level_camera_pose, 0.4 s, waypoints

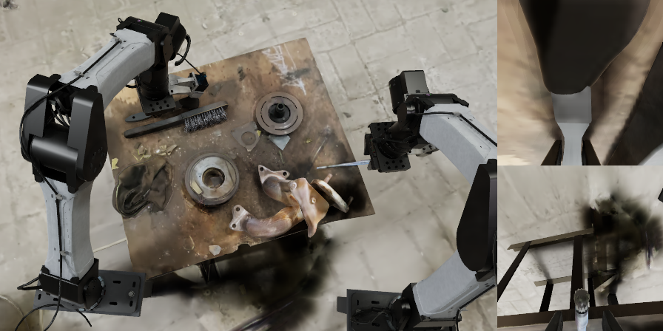R 279 823 267, -14 99 -2, 12 0 -99, 32. L -203 828 386, -18 98 -9, 34 -2 -94, 18. Camera 844, 1 96 29, 100 -1 0
R570706317486599498512500401032 L449707346482598491534498406018

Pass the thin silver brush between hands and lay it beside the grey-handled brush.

R570708317485599497512499401000 L450702347484598493533499406028
